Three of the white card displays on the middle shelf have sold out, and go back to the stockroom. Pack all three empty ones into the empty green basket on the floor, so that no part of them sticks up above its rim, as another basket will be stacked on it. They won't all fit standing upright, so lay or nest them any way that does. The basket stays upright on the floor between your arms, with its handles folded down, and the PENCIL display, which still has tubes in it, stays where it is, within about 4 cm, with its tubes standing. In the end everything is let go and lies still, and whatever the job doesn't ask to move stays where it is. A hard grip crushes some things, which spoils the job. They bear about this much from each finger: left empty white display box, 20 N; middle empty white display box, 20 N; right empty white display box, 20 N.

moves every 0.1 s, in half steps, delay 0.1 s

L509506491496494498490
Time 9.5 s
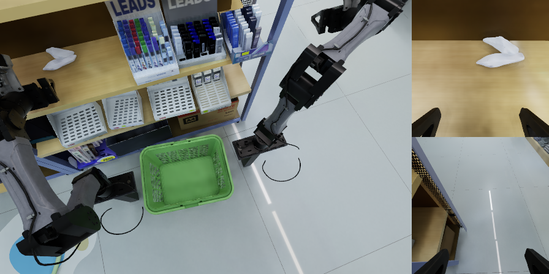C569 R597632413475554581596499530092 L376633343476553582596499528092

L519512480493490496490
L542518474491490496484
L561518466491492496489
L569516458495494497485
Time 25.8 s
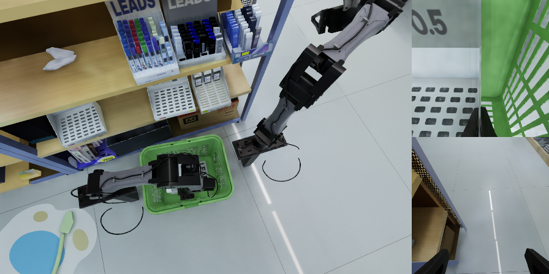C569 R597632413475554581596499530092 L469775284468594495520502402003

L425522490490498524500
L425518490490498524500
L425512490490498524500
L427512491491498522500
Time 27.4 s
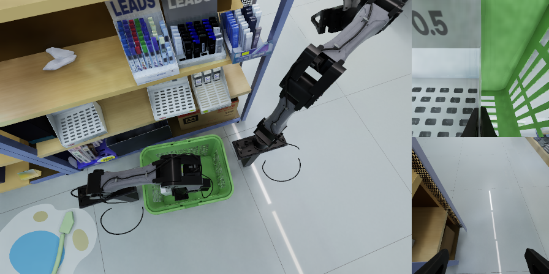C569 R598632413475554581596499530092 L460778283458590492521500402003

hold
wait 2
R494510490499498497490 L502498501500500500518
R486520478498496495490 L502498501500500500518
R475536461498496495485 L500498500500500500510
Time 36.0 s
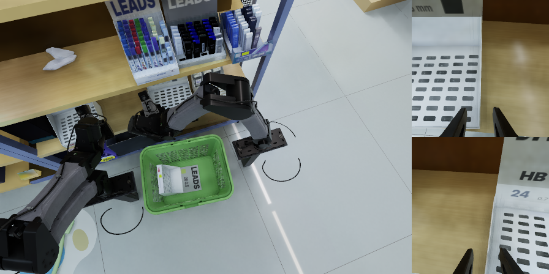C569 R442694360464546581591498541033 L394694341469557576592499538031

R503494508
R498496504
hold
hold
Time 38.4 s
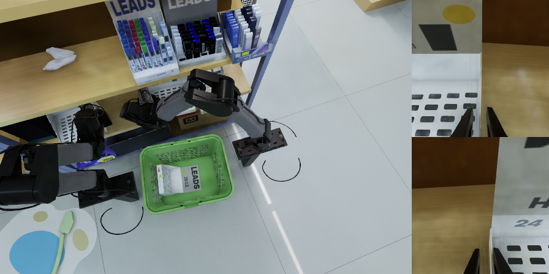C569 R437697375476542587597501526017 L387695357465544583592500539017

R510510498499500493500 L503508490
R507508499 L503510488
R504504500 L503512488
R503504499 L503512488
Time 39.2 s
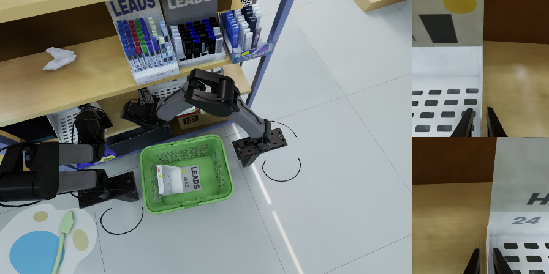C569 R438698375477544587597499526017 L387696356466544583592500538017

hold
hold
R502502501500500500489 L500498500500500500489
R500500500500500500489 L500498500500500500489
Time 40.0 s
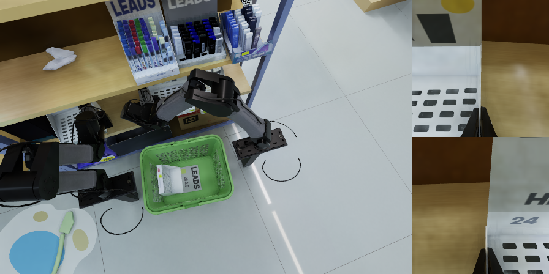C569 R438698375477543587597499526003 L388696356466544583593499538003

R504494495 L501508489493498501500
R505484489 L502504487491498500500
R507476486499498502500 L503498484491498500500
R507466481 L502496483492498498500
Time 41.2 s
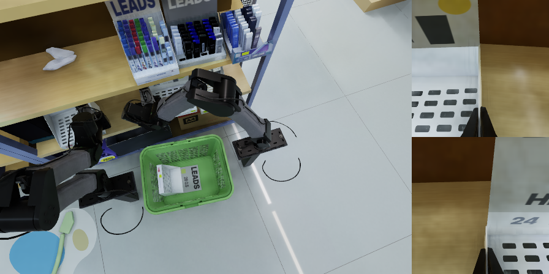C569 R439697374478544587597497526003 L388692353467543584593499537003

R495482497
R496494500 L500498504
L500496504
L499494506
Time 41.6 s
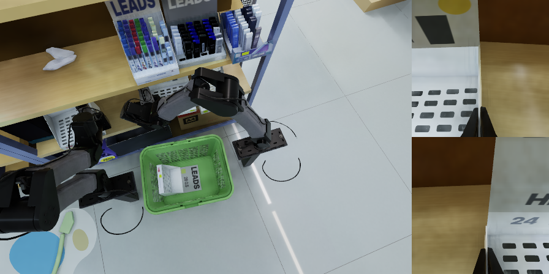C569 R439694373477544587597499526003 L388693352467545583593500537003

L499494506
L499492506
L499492506
L499494506
L498496504
hold
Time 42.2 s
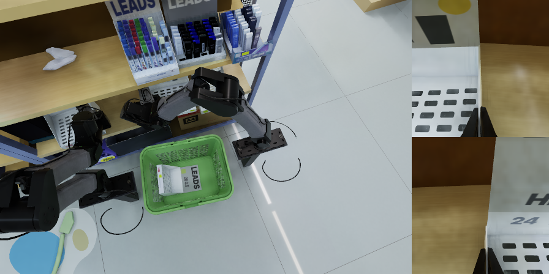C569 R439694373477544587597499526003 L388692353467544583593500537003

hold
hold
hold
hold
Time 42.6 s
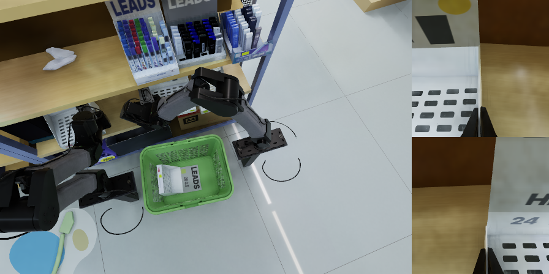C569 R439694373477544587597500526003 L388692353466544583593500537003

hold
hold
R506506483497498496500
R512510466495496496500
R518510444492492494500
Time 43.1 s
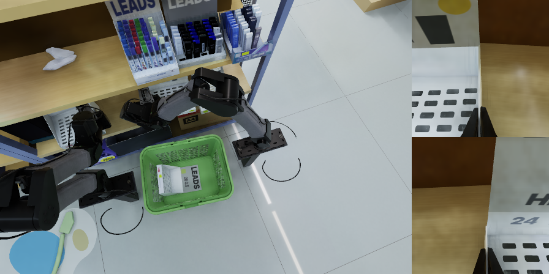C569 R438694373476544587596501527003 L388692353466544583593500538003

R524510432487490489500
R533502429486488488500
R534498430481488489500
R540500428479488488500
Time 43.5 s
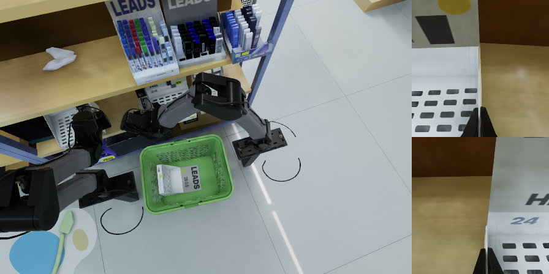C569 R439694362471547584595500532003 L388692353466544583593500538003

R541504426478488485500
R546510424477488482500
R549514424478488481500
R553518424480488477500
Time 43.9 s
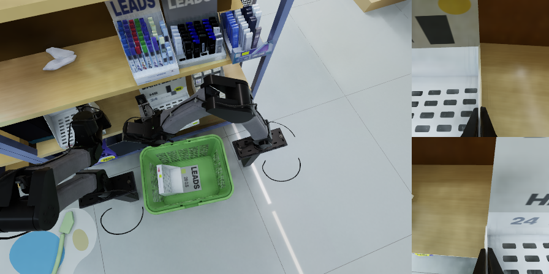C569 R442692350466554577592502539003 L388692353466544583593500538003

R555518424481488475500
R558524423483488472500
R560528423484486470500
R560534423485484466500
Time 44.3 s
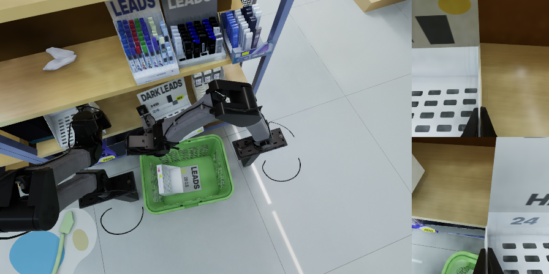C569 R445693338465562570589499546003 L388692353466544583593500538003

R561536425484482463500
R563542431484478456500
R567546435483474454500
R568546442482470451500
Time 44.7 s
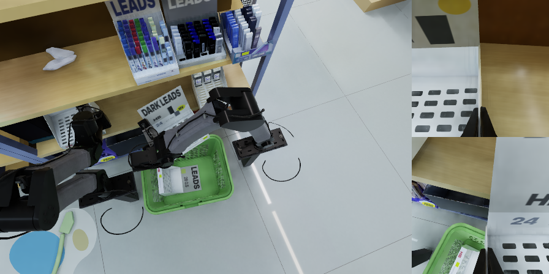C569 R451698325466571561582491556003 L388692353466544583593500538003

R572548448482466446500
R578548454483462445500
R581546457483460445500
R584542456481458444500
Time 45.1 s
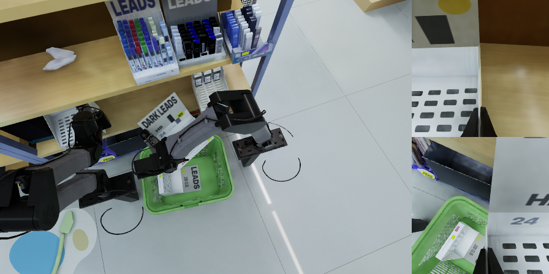C569 R456704316471582550571484569003 L388692353466544583593500538003

R585538455480458446500
R587538454479458447500
R591538451479458447500
R594536453479456447500
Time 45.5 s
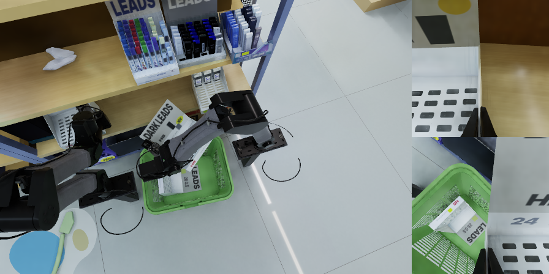C569 R463709309478590537553479582003 L388692353466544583593500538003

R595532451477456447500
R599530453476456448500
R601528454475458447500
R606528456475458447500
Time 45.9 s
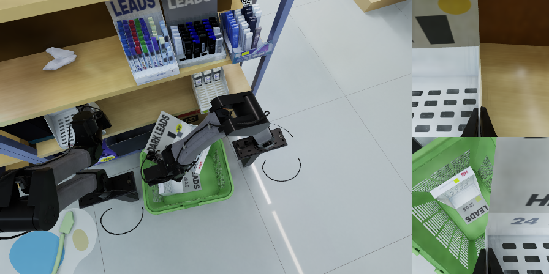C569 R471714302488596524532481593003 L388692353466544583593500538003

R607526454474458449500
R609532455474458449500
R607534454474458449500
R603544457473458451500
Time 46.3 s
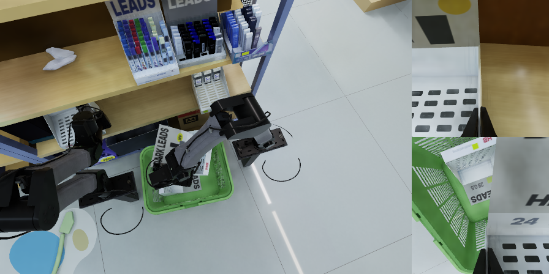C569 R480718294499599512510489599003 L388692353466544583593500538003

R603556462475460450500
R602578470479464452500
R592588472481468457500
R579592479483476463500
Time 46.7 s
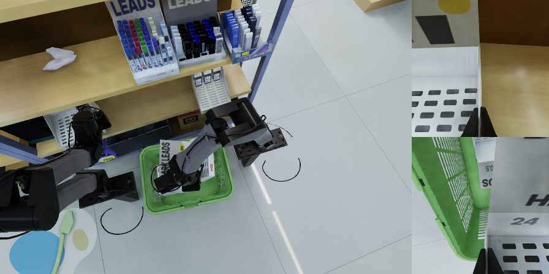C569 R488725289512599503491498600003 L388692353466544583593500538003

R568592484485480468500
R562594492486486473500
R561596499490490475500
R558596504491494478500
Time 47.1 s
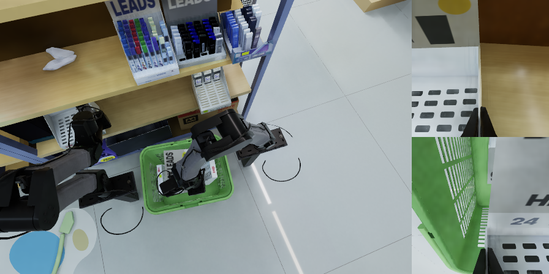C569 R493739287520598500481504598003 L388692353466544583593500538003

R555596507491496478500
R556590509493498479500
R555584511494498479500
R553576510494500479500
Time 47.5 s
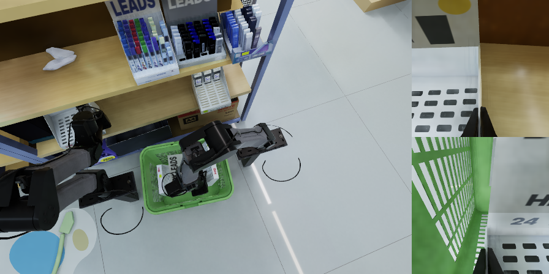C569 R496753287523597500478506597003 L388692353466544583593500538003

R551570509494502479500
R546562507496502480500
R538554505495502482500
R534548503495502482500
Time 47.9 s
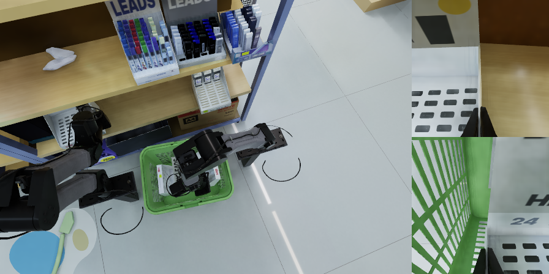C569 R499763289524597500477506597003 L388692353466544583593500538003

R536544504495502482500
R541532507496504480500
R545528509497504479500
R545524509497504479500
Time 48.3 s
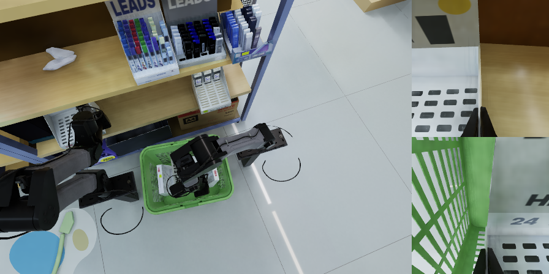C569 R498769288523597499477506597003 L388692353466544583593500538003

R545524509497504479500
R548524510497504479500
R550524511497504479500
R548522510497504479500
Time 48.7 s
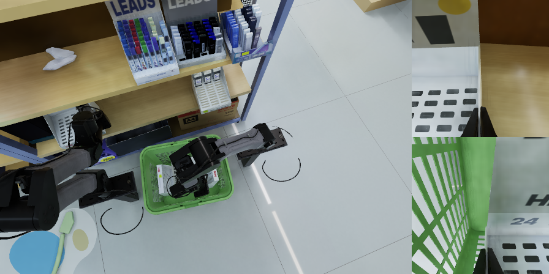C569 R497771288523597499477506597003 L388692353466544583593500538003

R548522510498504477500
R548522510498504477500
R550518511498504477500
R552512512498504477500
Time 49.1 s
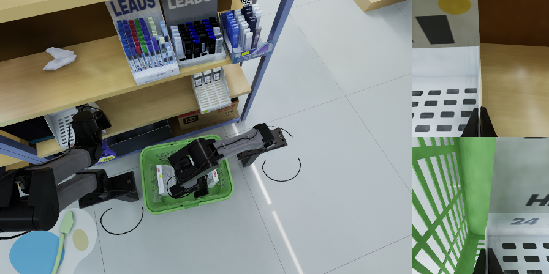C569 R497774288523597499477506597003 L388692353466544583593500538003

R552508512497504479500
R550508511497504479500
R550508511497504479500
R552508512498504477500
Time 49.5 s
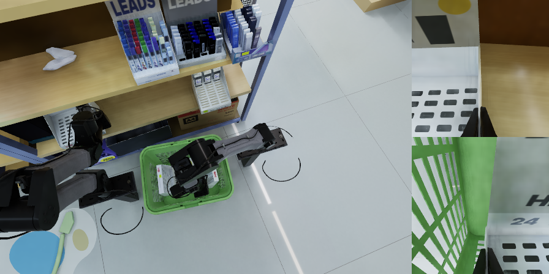C569 R497774288523597499477506597003 L388692353466544583593500538003

R548506512499502479500
R539500512500502482500
R527496509502502487500
R519496507502500492500
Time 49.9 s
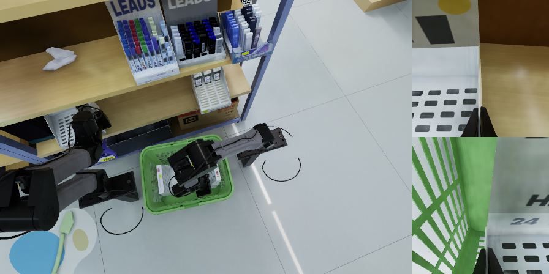C569 R501776288529596497479510597003 L388692353466544583593500538003

R513498504
R509498504
R507500504
R504500502
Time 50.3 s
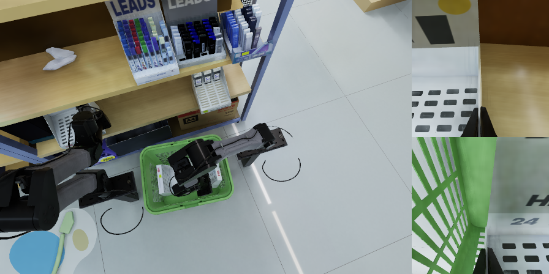C569 R503775289532595497479510597003 L388692353466544583593500538003

hold
hold
hold
R500500500502500501518 L516504495497504501500
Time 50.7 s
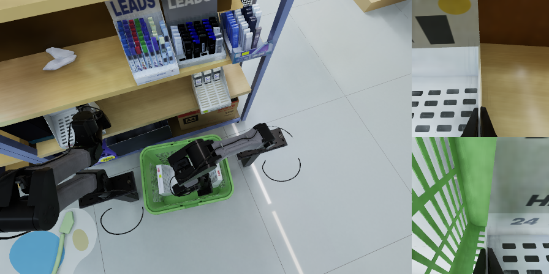C569 R503775289532595497479510597003 L388692353466544583593500538003

R500500500502500501518 L529510490495508502500
R501500503502500501511 L547510485495512502500
R503500504503500499500 L553510479493514501500
R503474504 L553516473490514502500
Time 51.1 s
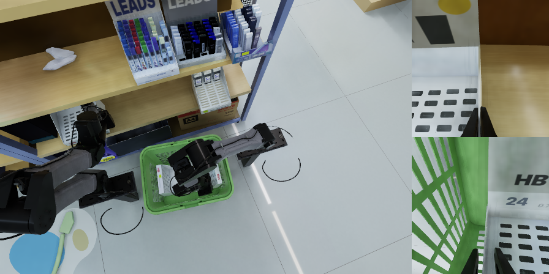C569 R504775289533594498479509597021 L395690354473542586595499530003

R503450504502500496500 L549526468488514503500
R493422501500498500500 L546532465485514504500
R475400492497498505500 L543534463484512505500
R462418486495498511500 L524536465484506505500
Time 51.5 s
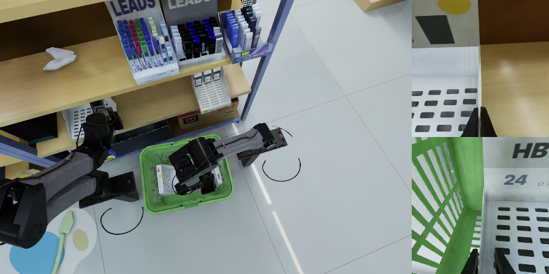C569 R508769291538592500480508598021 L406689354484541590598499518003

R469418491495494511500 L519538465482506505500
R487416500496490509500 L518536464482506505500
R494414504496488509500 L521532466484506505500
R492408494494484513500 L526530466484508505500
